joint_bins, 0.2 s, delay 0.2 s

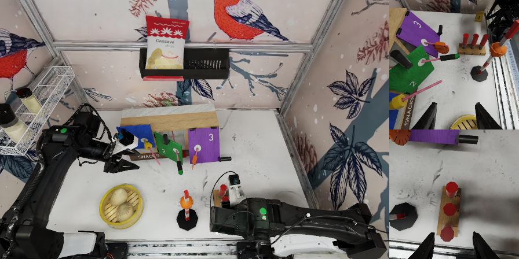R joints 83 54 53 -80 37 72, 121 -175 187, 60 3 -80, 13 -99 5, 45. L joints -4 77 81 -81 53 75, 233 154 290, 8 -79 -61, -99 -10 0, 45. Camera -116 -31 883, 63 -2 -77, -1 -100 2

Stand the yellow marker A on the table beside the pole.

86 119 129 128 113 90 109 128 128 128 128 128 128 129
